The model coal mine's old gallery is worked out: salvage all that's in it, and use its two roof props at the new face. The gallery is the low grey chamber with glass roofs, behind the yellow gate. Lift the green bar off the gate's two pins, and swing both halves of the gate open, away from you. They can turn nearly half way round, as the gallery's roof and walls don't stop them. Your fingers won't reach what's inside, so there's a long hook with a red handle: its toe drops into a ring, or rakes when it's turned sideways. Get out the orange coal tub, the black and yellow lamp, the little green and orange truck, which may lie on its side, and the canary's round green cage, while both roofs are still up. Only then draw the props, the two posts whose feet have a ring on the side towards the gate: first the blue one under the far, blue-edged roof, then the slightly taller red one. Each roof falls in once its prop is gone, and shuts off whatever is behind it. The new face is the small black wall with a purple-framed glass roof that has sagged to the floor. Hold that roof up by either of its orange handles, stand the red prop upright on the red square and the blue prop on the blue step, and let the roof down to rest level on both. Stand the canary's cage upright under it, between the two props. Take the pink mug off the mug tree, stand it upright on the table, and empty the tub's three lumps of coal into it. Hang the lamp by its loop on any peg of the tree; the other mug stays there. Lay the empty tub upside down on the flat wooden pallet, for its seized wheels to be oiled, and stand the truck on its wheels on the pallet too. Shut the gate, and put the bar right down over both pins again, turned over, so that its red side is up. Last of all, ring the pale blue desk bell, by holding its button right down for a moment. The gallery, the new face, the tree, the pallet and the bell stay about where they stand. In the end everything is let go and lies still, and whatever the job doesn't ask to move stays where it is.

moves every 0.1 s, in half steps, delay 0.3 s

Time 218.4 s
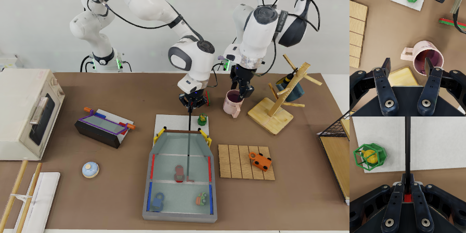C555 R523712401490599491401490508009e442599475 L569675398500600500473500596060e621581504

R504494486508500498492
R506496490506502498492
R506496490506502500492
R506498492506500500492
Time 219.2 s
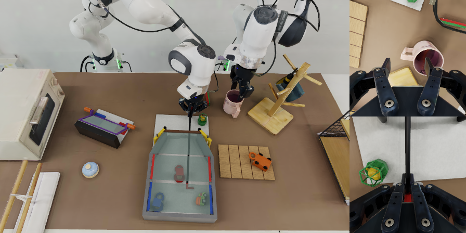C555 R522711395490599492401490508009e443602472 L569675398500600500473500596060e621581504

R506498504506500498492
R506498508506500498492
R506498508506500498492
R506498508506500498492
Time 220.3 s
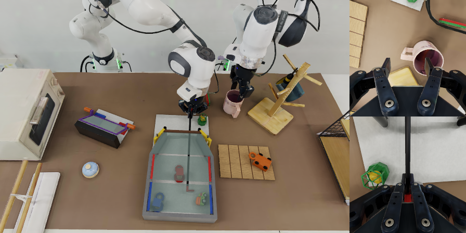C555 R522710394491599495401491508009e443603472 L569675398500600500473500596060e621581504

R502500504
R502500504
R502500504
R502500504
R502500504
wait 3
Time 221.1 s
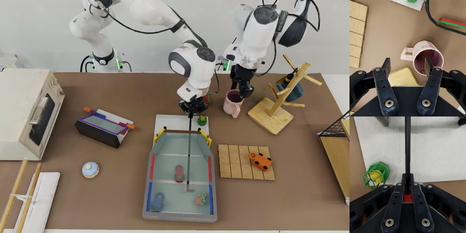C555 R523710394491599495401491508009e444603472 L569675398500600500473500596060e621581504

hold
hold
R498500492
R496498488
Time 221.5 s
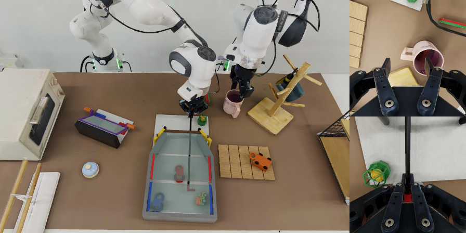C555 R523710395491599495401491507009e444603472 L569675398500600500473500596060e621581504

R496494478502502500492
R494492472
R496492466
R496492462
R498494458502500500492
R498494456504500500492
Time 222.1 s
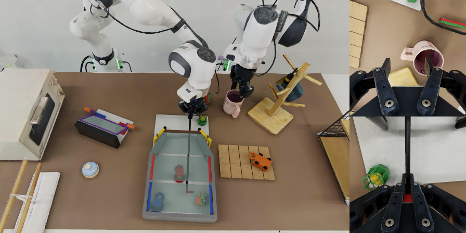C555 R522709392490599496401491508009e444604471 L569675398500600500473500596060e621581504

R498494456
R500494454504502498492
R500494454
R498494454504500498492
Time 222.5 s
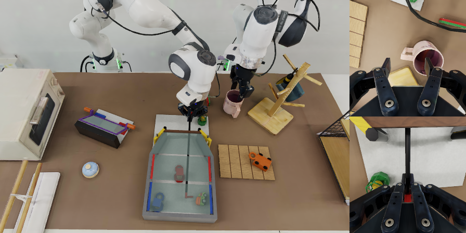C555 R521708386490599497401490508009e445606469 L569675398500600500473500596060e621581504

R500496464
R500498468
R500498472
R500498474
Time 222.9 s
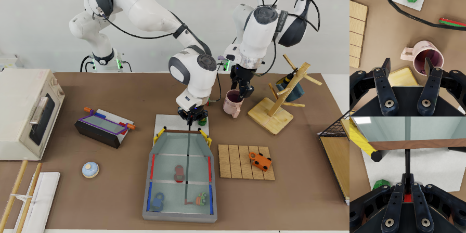C555 R521707381490600498401490508009e446609466 L569675398500600500473500596060e621581504

R498498476502502498492
R498498482
R498498486
R498500490502500494492
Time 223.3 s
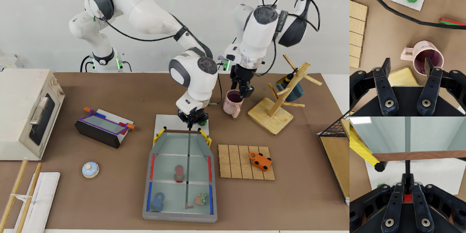C555 R521706378490600499401490508009e447611464 L569675398500600500473500596060e621581504

R500498492502498488492
R500498490502498480492
R498498490502498474492
R496498494500498470492
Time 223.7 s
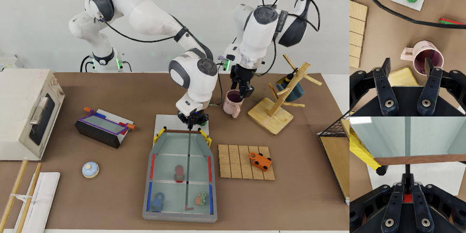C555 R521706377492600500401492507009e447612463 L569675398500600500473500596060e621581504

R492498502502496468492
R490494510502496468492
R490492516502496468492
R490494518502496470492
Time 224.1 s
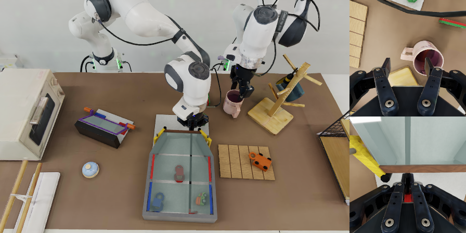C555 R523707373506600501400506505009e444611462 L569675398500600500473500596060e621581504

R490496516500496470492
R490498516500496470492
R490498514500496470492
R490496514500498478492
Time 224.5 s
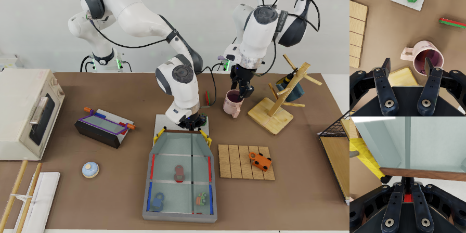C555 R524707373521598503402521503009e439608461 L569675398500600500473500596060e621581504

R488494514498500486492
R490492514498500492492
R492492514
R494490514
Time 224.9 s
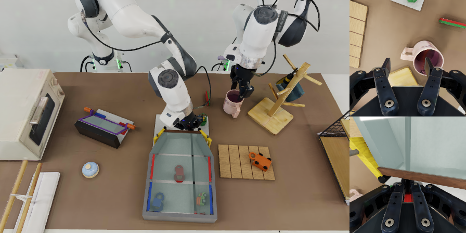C555 R523708373530595504404530502009e436606461 L569675398500600500473500596060e621581504

R492490514
R492490512
R492490512
R492490512
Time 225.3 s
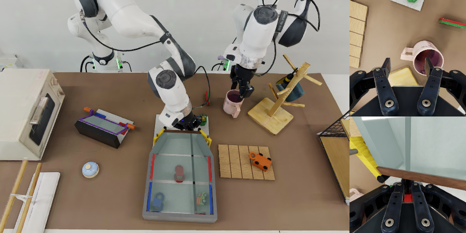C555 R523708373530595504405530501009e435605461 L569675398500600500473500596060e621581504

R492490512
R492490512
R490492514
R490496514
R492500510
R496504506
R498506504
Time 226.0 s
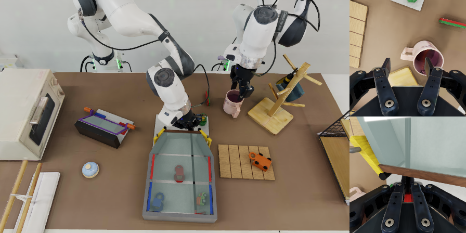C555 R523706374532595503405532502009e434604461 L569675398500600500473500596060e621581504

R500506502
R500506502
R500504500
R500504500
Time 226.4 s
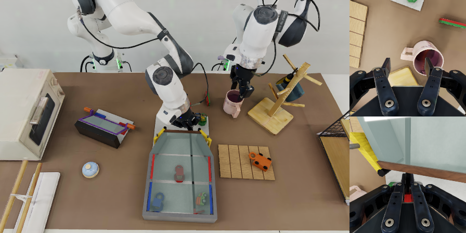C555 R522706375532595503405532502009e434603462 L569675398500600500473500596060e621581504

R500504500
R500504500
R500504500
R500504500
R500504500
R500504500
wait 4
R502502500
R502502502
R502504502502500500492
R502504504
R502504504504498500492
R502506504
R500506504
R500506504
R500506508
R502506512
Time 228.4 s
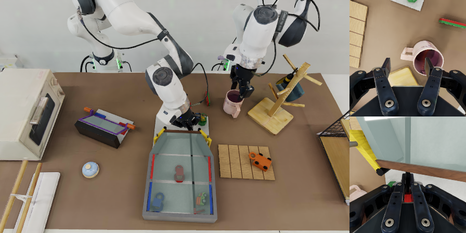C555 R522707376532594504405532502009e434603462 L569675398500600500473500596060e621581504

R502506518502500498492
R500506522
R498504526
R496502530
R494500534500498498492
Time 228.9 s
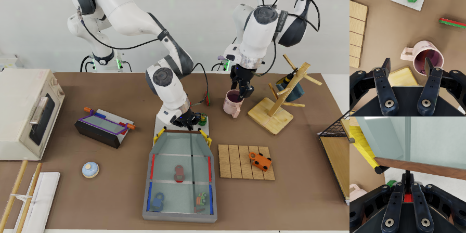C555 R523708377533594504406533502009e434603462 L569675398500600500473500596060e621581504

R494500536
R492502536500498498492
R488502536498498498492
R488502536498498496492
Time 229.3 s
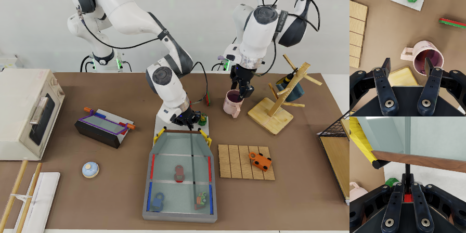C555 R523709380535594504406534501009e433602464 L569675398500600500473500596060e621581504

R486502536
R486500534498498496492
R486500534
R486500534498496496492
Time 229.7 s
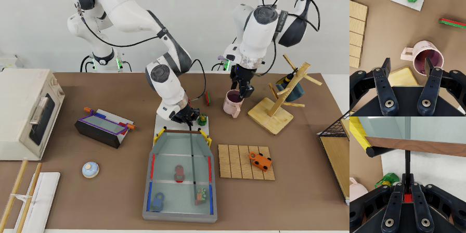C555 R523710384536593504407536500009e432600466 L569675398500600500473500596060e621581504

R486500534
R484500534498496496492
R482500534
R482498532498496498492
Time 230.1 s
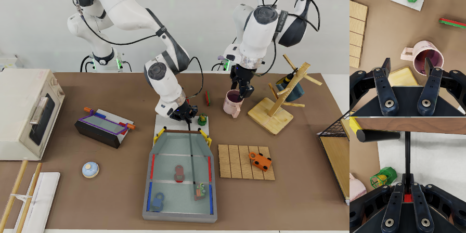C555 R522711389538592504408538498009e430597468 L569675398500600500473500596060e621581504

R482498528
R484496526498496498492
R486496524
R486496522
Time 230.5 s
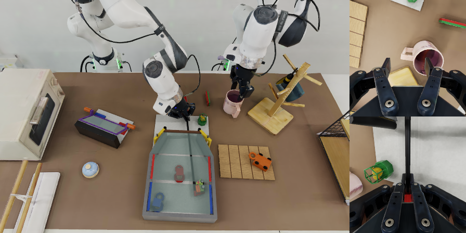C555 R520713393539592503408539496009e429596470 L569675398500600500473500596060e621581504

R486496520498498498492
R490494518
R492492512
R496490508
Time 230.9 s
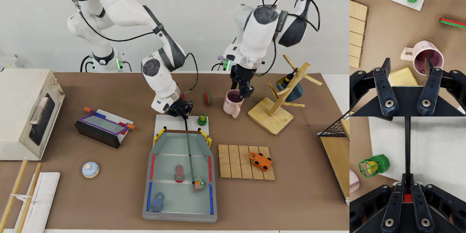C555 R518713395540592503409540495009e428594471 L569675398500600500473500596060e621581504

R498490504
R500490502
R500490502
R500490502
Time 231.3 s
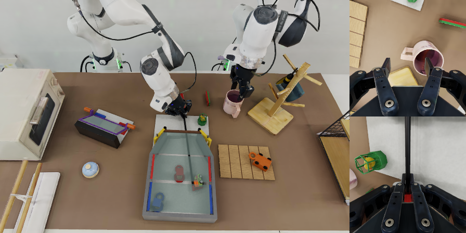C555 R517714397540592503409540495009e427593472 L569675398500600500473500596060e621581504

R500490502
R500490502
R500490502
R500490502
R500494502
R500496502
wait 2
